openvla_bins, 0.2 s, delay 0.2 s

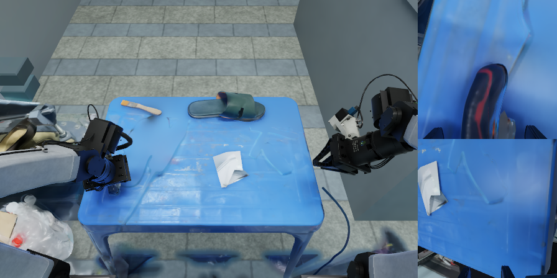R 269 59 673, -49 33 81, 87 31 39, 25. L -264 98 761, -12 22 97, 96 -22 17, 65. Camera 692, 0 -59 -81

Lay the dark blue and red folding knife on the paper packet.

128 128 128 128 129 127 72 128 128 128 128 127 128 179
